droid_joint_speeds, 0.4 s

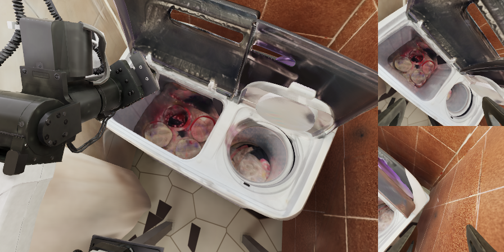R joints -19 94 117 -66 -13 -41, 401 -332 779, 75 -3 -66, 29 -88 37, 61. L joints -3 87 100 -65 6 -35, 380 191 712, 61 -13 -78, 36 -83 42, 94. Camera 186 25 1102, 29 11 -95, 15 -99 -7

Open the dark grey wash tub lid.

[0.01, 0.30, 0.11, 0.17, -0.13, -0.39, 0.51, -0.15, 0.14, 0.06, 0.25, -0.13, -0.49, 0.00]
